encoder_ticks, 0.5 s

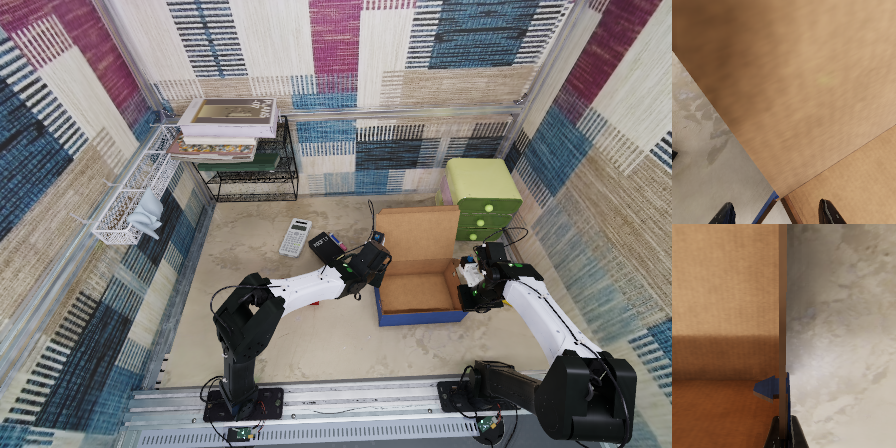R joints -5 68 46 -58 -2 -6, 214 -319 92, 16 2 -99, 2 -100 -2, 5. L joints -52 109 75 -14 -16 -17, 344 -61 106, 60 -34 -72, -48 -88 1, 46. Camera -109 46 883, 63 0 -78, -3 -100 -3
1994,2818,2577,1385,2022,1981,5,1455,3289,2905,1887,1860,1853,46

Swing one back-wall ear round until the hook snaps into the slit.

1993,2818,2577,1385,2027,1987,0,1397,3385,3032,1720,1674,1591,25
